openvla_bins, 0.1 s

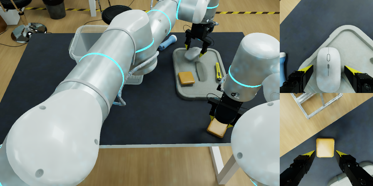R 310 111 891, -1 65 76, -85 -41 34, 54. L 273 -205 1174, -1 64 77, 69 56 -46, 80. Camera 795, 1 -65 -76

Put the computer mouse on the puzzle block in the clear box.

128 128 128 128 128 128 167 127 128 129 128 128 130 123
